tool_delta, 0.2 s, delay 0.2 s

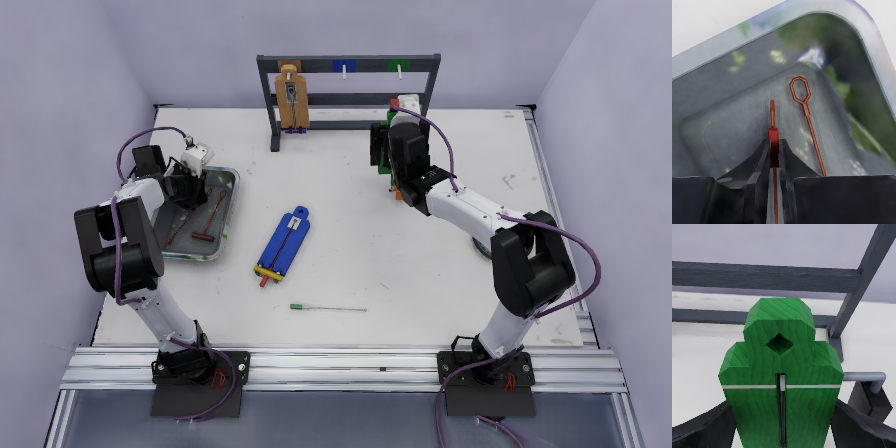R 128 790 617, -3 36 93, 100 -3 4, 72. L -346 931 561, 33 75 58, 87 0 -49, 8. Camera 966, -1 89 46, 100 1 0

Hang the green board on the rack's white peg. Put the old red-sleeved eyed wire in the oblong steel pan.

R543504518497514511459 L500500500500500500492
